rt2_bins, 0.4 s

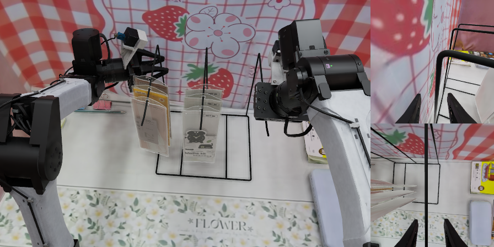R 314 -173 270, 43 11 -89, 5 -99 -10, 39. L 479 67 213, 34 -93 -13, -94 -33 -4, 39. Camera -87 -29 803, 56 4 -83, 7 -100 0

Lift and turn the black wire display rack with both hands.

0 116 126 159 131 130 130 146 118 166 148 128 123 128 147
